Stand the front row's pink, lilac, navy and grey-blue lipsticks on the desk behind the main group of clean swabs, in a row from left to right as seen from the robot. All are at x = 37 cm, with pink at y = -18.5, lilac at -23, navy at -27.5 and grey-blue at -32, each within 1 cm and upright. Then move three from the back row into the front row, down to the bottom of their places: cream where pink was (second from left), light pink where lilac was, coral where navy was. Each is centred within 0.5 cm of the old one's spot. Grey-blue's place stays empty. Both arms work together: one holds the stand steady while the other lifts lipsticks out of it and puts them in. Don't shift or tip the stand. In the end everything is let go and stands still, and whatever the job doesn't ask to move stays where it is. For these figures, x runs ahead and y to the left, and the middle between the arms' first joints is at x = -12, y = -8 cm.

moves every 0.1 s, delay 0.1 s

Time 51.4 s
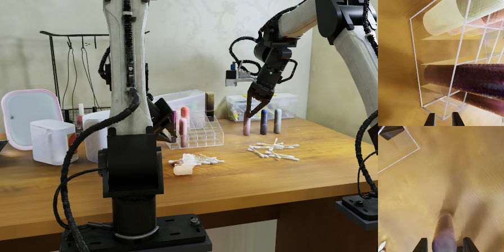C513 R543549510460591509525501597032 L489557476551567553575435510015

hold
R500492500501500500500
R500484501503500501500
R499470501506500502500
R498455500509500503500
R489450490508497501508
R481445480508494499508
R477448474506493498505
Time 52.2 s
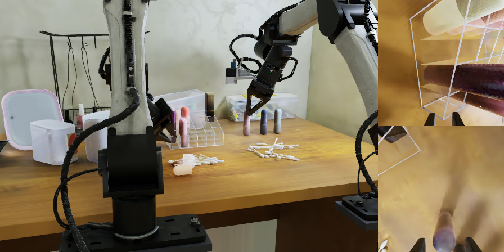C513 R543546510459591510524500597037 L489557476551567553575435510015

R471457467504490496500
R470467463502490493500
R473473462501490491500
R473476464502491491500
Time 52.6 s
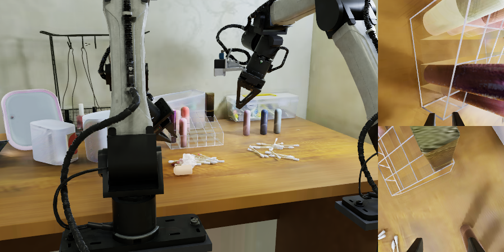C513 R533541501460592505514501599040 L489557476551567553575435510015

R473477466503493492500
R474478469503494493500
R473482472504498495500
R471485475504501496500
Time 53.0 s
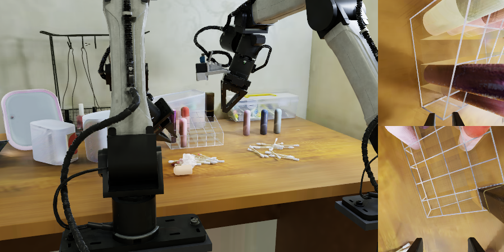C513 R522542491466594499503503600040 L489557476551567553575435510015

R472487480505503497500
R470492482505503498500
R468496484505504499500
R471497489506504500500
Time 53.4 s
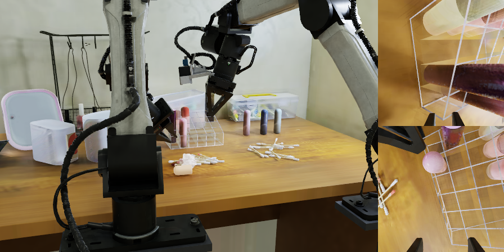C513 R512543483469595497501504600040 L489557476551567553575435510015

R473502495505504500500
R477506499505504499500
R482507503504504499500
R482509505504504499500
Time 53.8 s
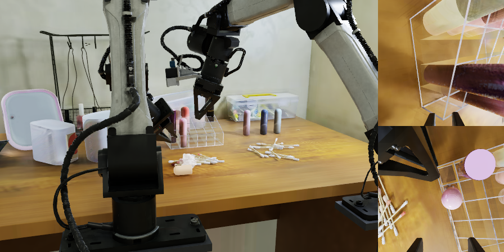C513 R504544479468595498502503600040 L489557476551567553575435510015

R482505507505503499500
R481501508506503500500
R483498508507502500500
R484498506506502500500
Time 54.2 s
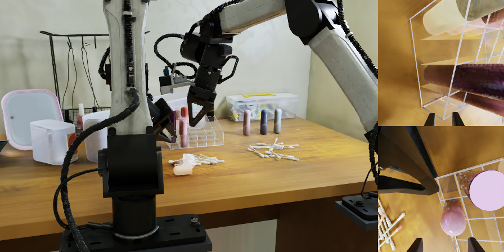C513 R501548479469595497503504600040 L489557476551567553575435510015

R485498506506502500500
R485498507505502500500
R485498506505502500500
R487497506505502500500
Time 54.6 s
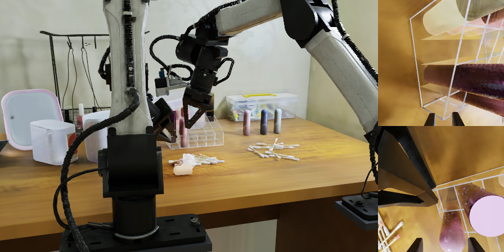C513 R498549480469595498503503600040 L489557476551567553575435510015

R491496504505502500500
R492495504505502500500
R493494504505502500500
R493494504505501500500
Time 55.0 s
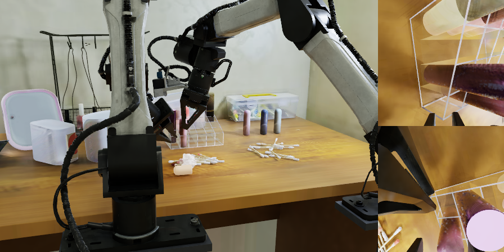C513 R497550480469595498503503600040 L489557476551567553575435510015

R493494504505501500500
R494494504505501500500
R495495504504501500500
R498497504
